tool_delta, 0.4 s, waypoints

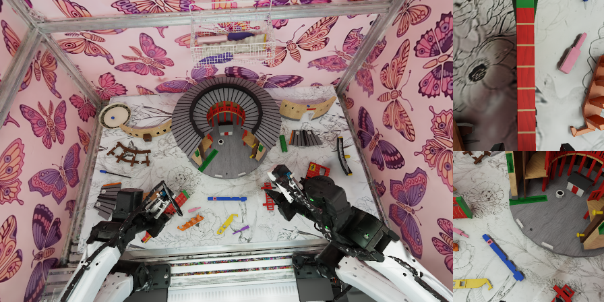R 120 620 189, -58 59 56, 69 -1 73, 30. L -220 791 150, 33 87 36, 77 -3 -64, 35. Camera 869, -1 90 44, 100 1 0

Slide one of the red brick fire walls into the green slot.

R500500500 L503497505503501501501
